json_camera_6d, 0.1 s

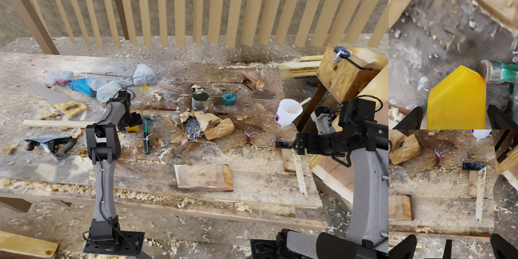R 383 55 641, -1 16 99, 100 6 0, 92. L -346 -14 1068, -4 40 92, 92 -35 19, 81. Camera 852, 2 -62 -78
{"right": {"position": [0.383, 0.055, 0.641], "rotation": [0.058, -0.986, 0.158, 0.998, 0.058, -0.002], "gripper": 0.092}, "left": {"position": [-0.346, -0.014, 1.068], "rotation": [-0.395, -0.848, 0.353, 0.918, -0.347, 0.193], "gripper": 0.081}}

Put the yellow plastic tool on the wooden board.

{"right": {"position": [0.383, 0.055, 0.641], "rotation": [0.058, -0.986, 0.158, 0.998, 0.058, -0.002], "gripper": 0.092}, "left": {"position": [-0.345, -0.014, 1.070], "rotation": [-0.386, -0.855, 0.347, 0.922, -0.338, 0.191], "gripper": 0.082}}
